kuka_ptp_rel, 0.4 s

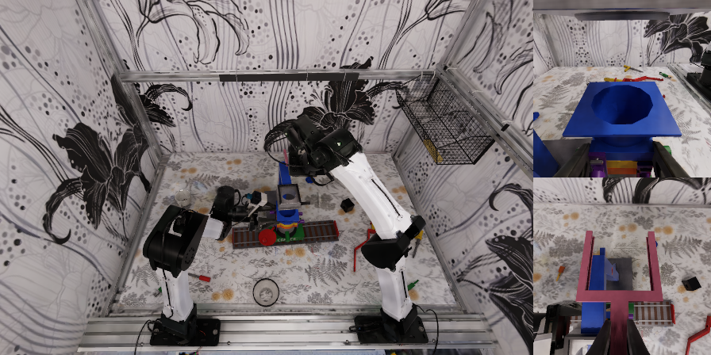R joints 41 120 148 -88 17 34, 382 -46 326, 56 8 -82, 5 -100 -7, 15. L joints -17 110 45 49 69 13, 326 31 148, 3 -99 -13, -100 -3 0, 54. Camera -129 58 897, 64 0 -77, -1 -100 -1

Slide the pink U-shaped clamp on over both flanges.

R: PTP_REL {A1 7.35, A2 -2.57, A3 -0.96, A4 1.07, A5 3.41, A6 6.99}
R: GRIP(0.0)
L: PTP_REL {A1 0.15, A2 0.03, A3 0.09, A4 -0.19, A5 0.14, A6 0.13}
L: GRIP(13.8)
